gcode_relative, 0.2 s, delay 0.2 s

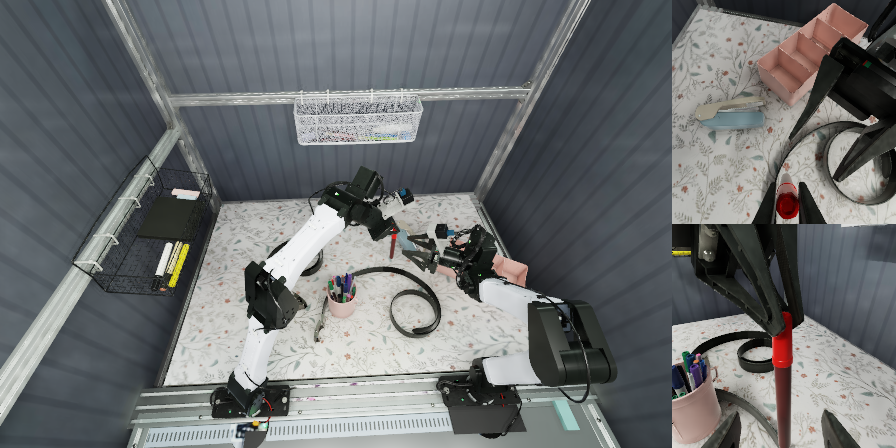R 340 -153 212, 47 88 -8, 88 -47 2, 52. L 363 -106 266, 15 -71 -68, -97 -22 1, 14. Camera -121 69 871, 64 -1 -76, -4 -100 -2

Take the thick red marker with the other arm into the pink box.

T1 G91 G1 X6.3 Y13.4 Z-0.5 A-0.4 B0.0 C0.3 S36.0
T2 G91 G1 X0.0 Y0.0 Z0.0 A0.0 B0.0 C0.0 S7.5
